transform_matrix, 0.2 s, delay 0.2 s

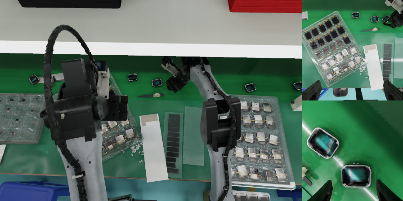R 528 -19 25, 24 30 -92, 73 -69 -3, 67. L 281 200 309, 48 0 -88, -1 -100 0, 93. Camera 41 58 836, 44 3 -90, 3 -100 -2
right matrix: 0.643 0.726 0.244 0.528 0.664 -0.687 0.296 -0.019 0.383 -0.029 -0.923 0.025; gripper: 0.067
left matrix: 0.878 -0.008 0.479 0.281 -0.009 -1.000 -0.001 0.200 0.479 -0.004 -0.878 0.309; gripper: 0.093

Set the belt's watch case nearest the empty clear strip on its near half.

right matrix: 0.637 0.723 0.267 0.535 0.661 -0.691 0.294 -0.015 0.397 -0.011 -0.918 0.012
